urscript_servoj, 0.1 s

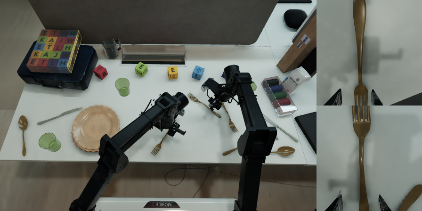R joints 1 134 126 -71 -15 -46, 498 -234 68, 13 28 -95, 77 -63 -8, 35. L joints -44 138 135 -87 -1 -12, 344 -11 77, -2 0 -100, -51 -86 1, 29. Camera -2 4 958, 47 2 -88, 3 -100 -1
servoj([0.0210, 2.3385, 2.2047, -1.2416, -0.2698, -0.8091]) # right
rq_move(153) # right
servoj([-0.7720, 2.4128, 2.3545, -1.5117, -0.0172, -0.2046]) # left
rq_move(171) # left

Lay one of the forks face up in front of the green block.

servoj([0.0257, 2.3299, 2.2067, -1.2187, -0.2975, -0.8118]) # right
rq_move(151) # right
servoj([-0.7716, 2.4100, 2.3568, -1.5286, -0.0129, -0.2014]) # left
rq_move(175) # left
